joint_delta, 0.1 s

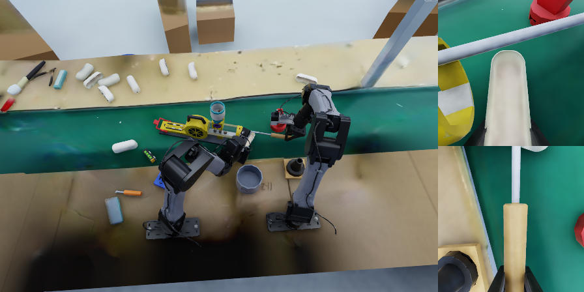R joints -14 115 90 -78 -16 -90, 332 -257 73, -14 33 -93, 95 -24 -22, 18. L joints -46 109 42 30 -8 -7, 331 -75 13, 65 -47 -60, -59 -81 0, 35. Camera -193 49 982, 48 -1 -88, -6 -100 -2

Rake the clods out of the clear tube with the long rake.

R516500489514475512482 L519496473525517511465
